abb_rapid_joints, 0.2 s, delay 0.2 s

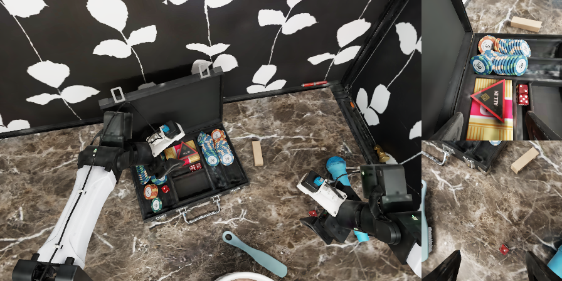R joints -6 85 56 -36 -22 -42, 341 -276 110, 42 33 -84, 64 -77 2, 76. L joints -17 156 143 -43 39 47, 570 24 65, 23 -73 -64, -96 -26 -5, 73. Camera 211 -9 766, 47 -9 -88, -19 -98 0
T_ROB_R: MoveAbsJ [-5.9,85.0,55.7,-36.1,-22.0,-41.6], vmax, fine, tool0;
T_ROB_R: g_MoveTo 75.7;
T_ROB_L: MoveAbsJ [-16.6,155.9,142.9,-42.7,39.4,47.2], vmax, fine, tool0;
T_ROB_L: g_MoveTo 72.8;

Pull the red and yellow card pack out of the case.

T_ROB_R: MoveAbsJ [-5.9,85.8,57.0,-38.1,-23.0,-41.8], vmax, fine, tool0;
T_ROB_R: g_MoveTo 75.9;
T_ROB_L: MoveAbsJ [-17.1,162.3,152.6,-46.1,38.1,46.6], vmax, fine, tool0;
T_ROB_L: g_MoveTo 72.0;
